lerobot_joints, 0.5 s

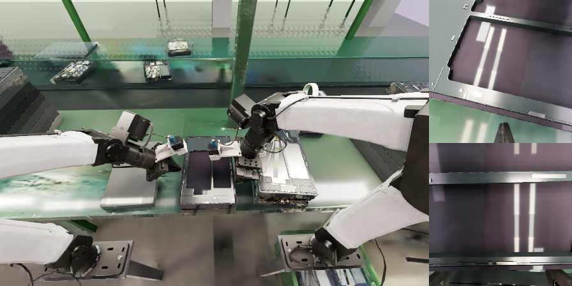R joints 36 91 62 -53 -11 -51, 225 -103 78, 0 24 -97, 100 -3 -1, 95. L joints -27 81 38 -18 33 44, 231 91 69, 13 -67 -73, -98 -19 0, 0. Camera -71 -17 557, 64 -3 -77, -3 -100 1
{"right_j1.pos": 36.0, "right_j2.pos": 91.4, "right_j3.pos": 62.5, "right_j4.pos": -53.2, "right_j5.pos": -11.1, "right_j6.pos": -51.4, "right_grip.pos": 100, "left_j1.pos": -26.7, "left_j2.pos": 80.7, "left_j3.pos": 38.3, "left_j4.pos": -18.2, "left_j5.pos": 32.7, "left_j6.pos": 43.5, "left_grip.pos": 0}

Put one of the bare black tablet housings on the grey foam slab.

{"right_j1.pos": 36.1, "right_j2.pos": 91.4, "right_j3.pos": 62.4, "right_j4.pos": -52.2, "right_j5.pos": -11.0, "right_j6.pos": -51.4, "right_grip.pos": 100, "left_j1.pos": -27.0, "left_j2.pos": 81.8, "left_j3.pos": 38.2, "left_j4.pos": -17.0, "left_j5.pos": 33.3, "left_j6.pos": 43.3, "left_grip.pos": 0}
